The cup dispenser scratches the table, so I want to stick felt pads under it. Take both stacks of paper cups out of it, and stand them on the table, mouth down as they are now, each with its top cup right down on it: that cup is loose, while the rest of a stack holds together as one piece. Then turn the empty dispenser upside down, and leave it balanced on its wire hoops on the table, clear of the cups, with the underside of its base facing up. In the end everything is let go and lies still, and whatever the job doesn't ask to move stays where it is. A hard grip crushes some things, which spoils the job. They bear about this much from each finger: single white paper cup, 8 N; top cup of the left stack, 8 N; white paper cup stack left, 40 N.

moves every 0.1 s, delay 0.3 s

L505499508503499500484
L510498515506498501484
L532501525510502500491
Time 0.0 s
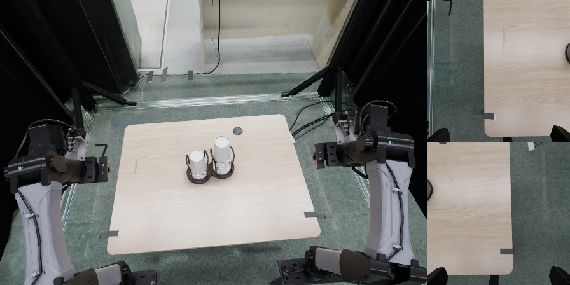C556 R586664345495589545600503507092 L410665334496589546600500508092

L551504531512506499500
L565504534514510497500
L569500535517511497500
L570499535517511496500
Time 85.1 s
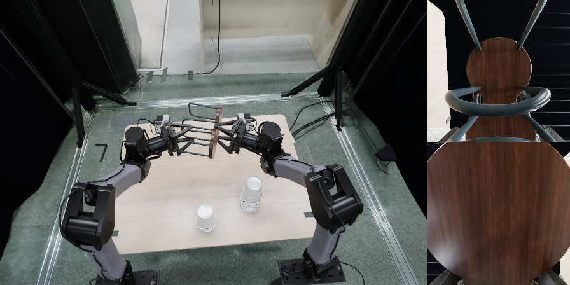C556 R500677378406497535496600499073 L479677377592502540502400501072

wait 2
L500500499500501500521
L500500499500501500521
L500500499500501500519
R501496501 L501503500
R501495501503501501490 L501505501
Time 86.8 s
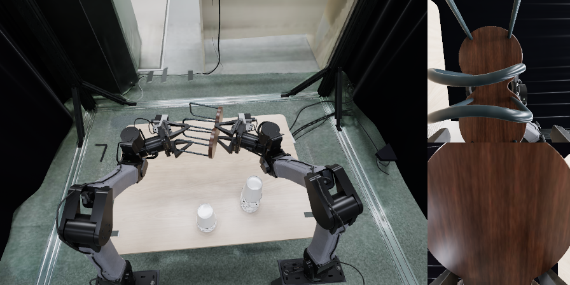C556 R500678379407498537498600499073 L476674374593501536502400497091

R534522533500512469490 L459520511510473528500
R532511533501509465490 L458525509508472533500
R530502531503505464490 L455530507506473536500
R532508520500500463490 L451533500504475540500
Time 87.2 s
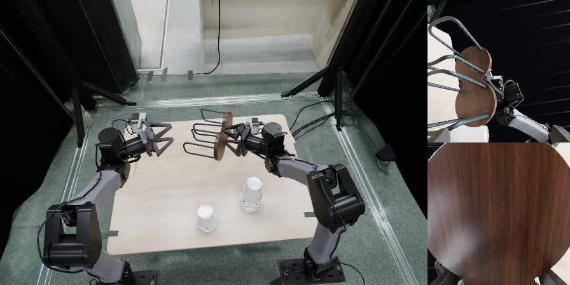C556 R509691385414517547516598493073 L462668372586505550515403483091

R535520510495497463490 L449532495503477542500
R538527498490494463490 L449531486501480545500
R539525489487492463490 L449530479499483547500
R539516480486488465490 L449532470496487548500
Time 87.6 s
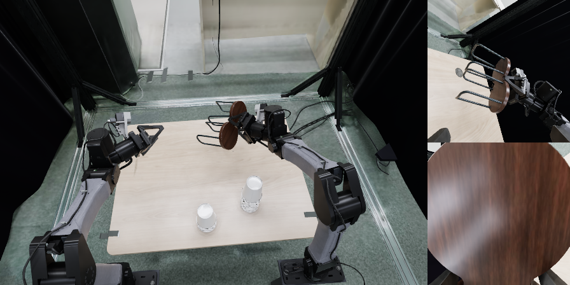C556 R519691398431542559550586496073 L452667371569519570548416476091

R539507473486485466490 L448534464493489549500
R540502466484483468490 L449536457490492549500
R541502460482482469490 L451536451487494549500
R541501452478480472490 L454533450486496546500
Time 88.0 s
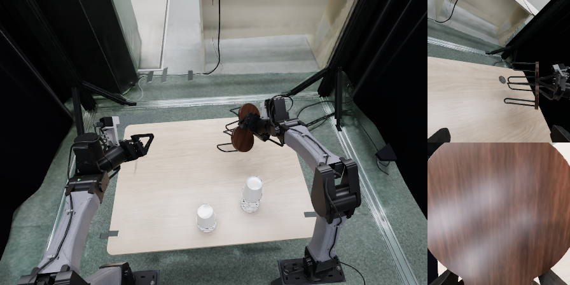C556 R532699400453570554581559493073 L440667364546535581580444479091

R541499445475479473490 L457529451486496542500
R540495442474479476490 L466525462487496532500
R539491441475479477490 L474522473489496523500
R531494453480483482490 L483518485491496513500
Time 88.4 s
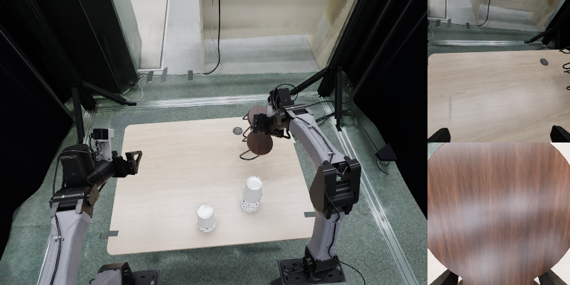C556 R546698395474587542596527502073 L429669351524551583597481484091

R524498465485486487490 L488516493492497506500
R511510477489492495490 L490515496492497504500
R501519484492497501490 L491515496492497503500
R496527484492500504490 L492515496492497503500
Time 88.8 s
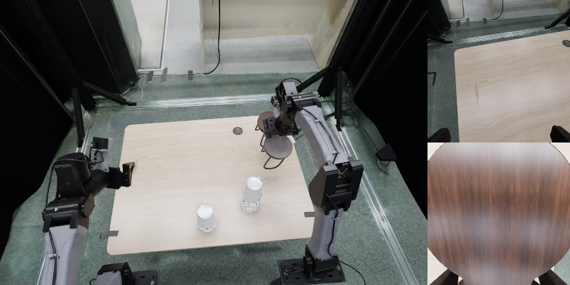C556 R557694388492596528598503518073 L425669344513556582599499485092

R495531482491501506490 L492515496492497503500
R496520480492501506490 L492515496492497503500
R496510480492501506490 L492515496492497503500
R496502482494501506490 L492514497493497503500
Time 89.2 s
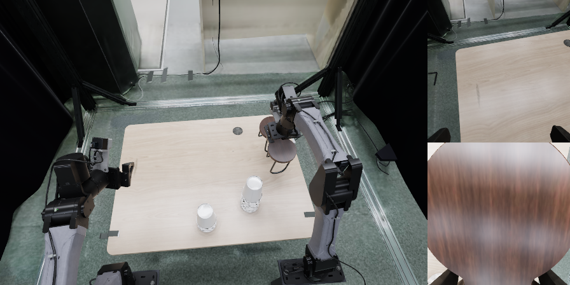C556 R560701386496597524597498522073 L425669344512556582599500485092

R495498482494501506490 L494513498494497502500
R495497482494501506490 L496509499496498501500
R495496481494501506490 L498505500
R495496481494501506490 L499502501
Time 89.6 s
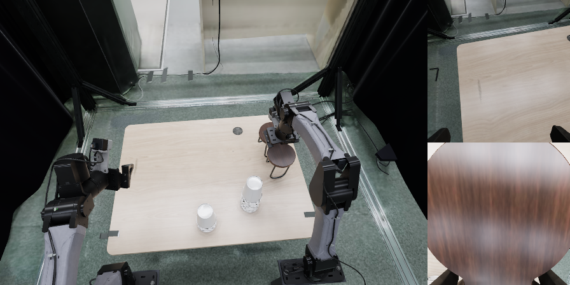C556 R560706385497598521598498522073 L424671343510559580599501487091

R495496481494501506490
R496495482494501505490
R496493484495501504490
R497493485496501503490
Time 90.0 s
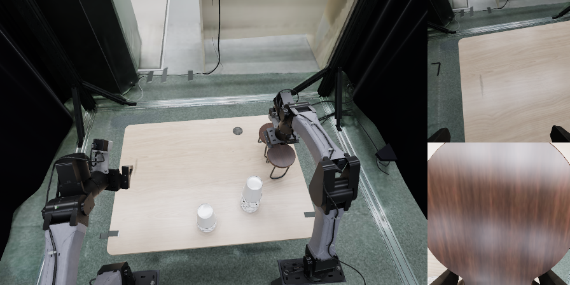C556 R560707385497598521598499522073 L423673343509562578599501488092

R498493488497501502490
R499494493
R500499496
hold
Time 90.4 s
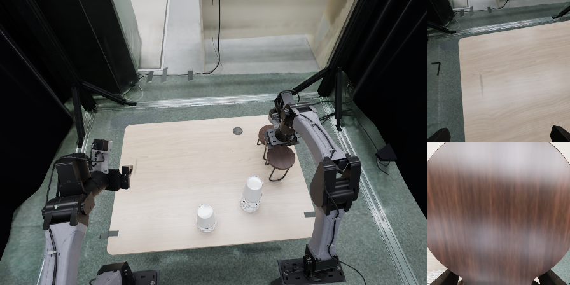C556 R559706382494598518597502522073 L423673343509562578599501488092

R500502501
R500501502
R500501502
R500501502
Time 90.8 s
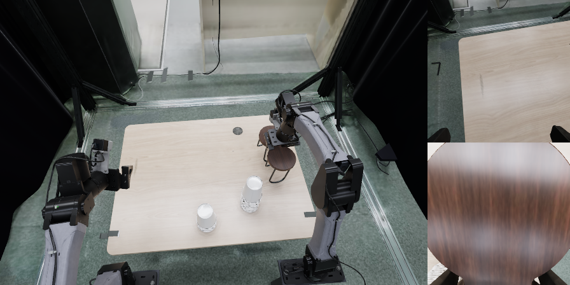C556 R559705380493598516598503521073 L423673343509562578599501488092

R500501502
R500501502
R500501502
R500501502
R500501502
R500501502
R500501502
R500501502
R500502504501500500490
R499502507503500500490
R499505507
R499507507
R500510507
R500514505
R500517503
R500517501
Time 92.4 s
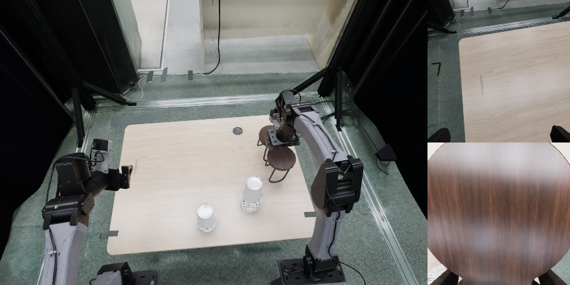C556 R559705381493598517598503521073 L423673343509561578599501488092

R500513500500500500490
R500509500500500500490
R500506501
R500506501
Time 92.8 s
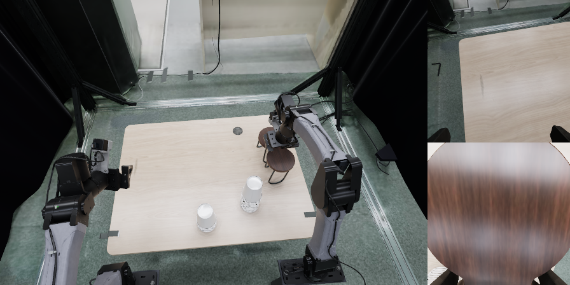C556 R559708380493598516598503521073 L422673343509561579599501488092

R500506501
R500506501
R500506501
R500506501
R500504501
R500502501
hold
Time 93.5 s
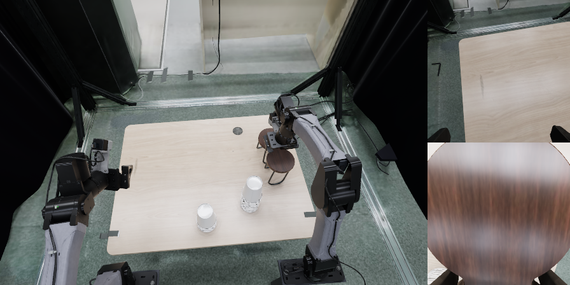C556 R559709380493598516598503521073 L422673343509561579599501488092

R500502501500500500520
R500502501500500500520
R500502501500500500518
R501503496
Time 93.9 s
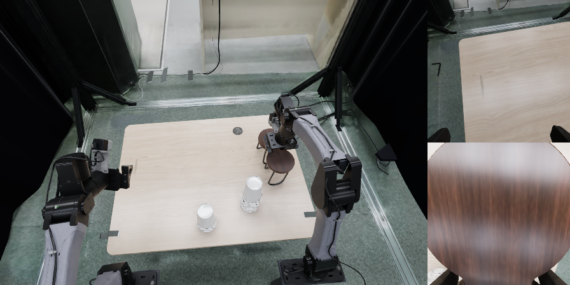C556 R559709380493598516598503521073 L422673343509561579599501488092

R501503494497500500500
R501502494497500500500
R501500491495500499500
R502498488494500499500
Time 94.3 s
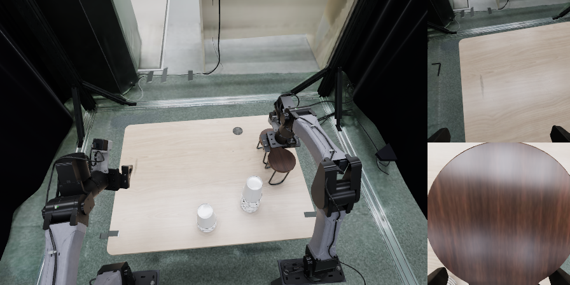C556 R559709382493598519598503521091 L422673343509561579599501488092

R502491488494500499500
R502484489494500499500
R502469499499501499500
R502459508504502499500
R511452498512504499500
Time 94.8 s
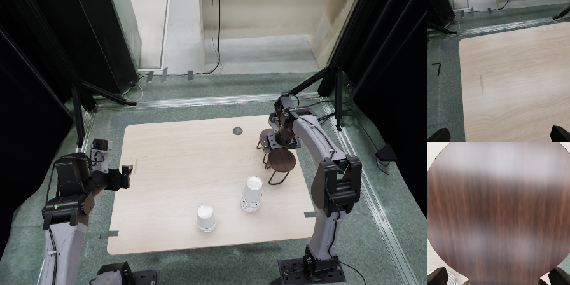C556 R559709380493598516598503521091 L422673343509561579599501488092

R519449484518506499500
R528447464522507500500
R533439460529508500500
R526453467524507500500
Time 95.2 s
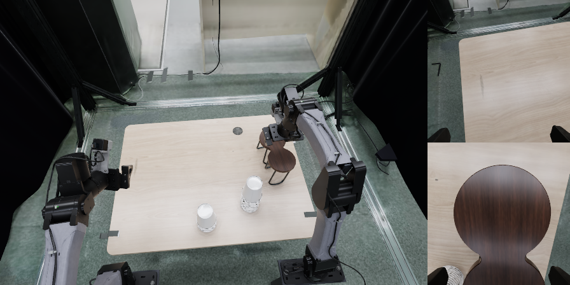C556 R560698381492597523598503520091 L422673343509561578599501488092

R518471476516505499500
R508489494508503499500
R505501503503502499500
R504501508
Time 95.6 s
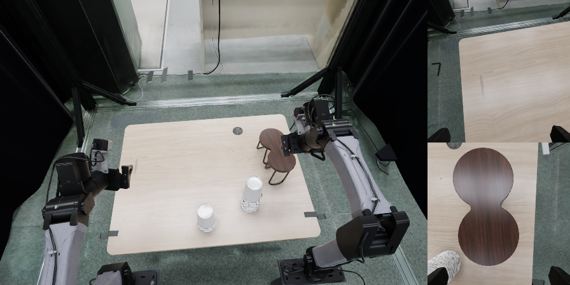C556 R569681365492589544599502513091 L422673343509561578599501488092

R504498508503501499500
R503498508503501499500
R503498507
R502499506
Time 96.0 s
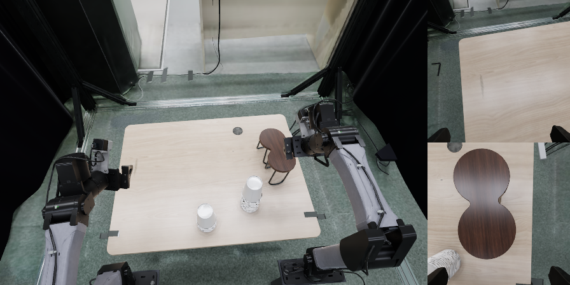C556 R570681363493588546599502512091 L422673343509561578599501488092

R502500505
R502500503
R501501502
hold
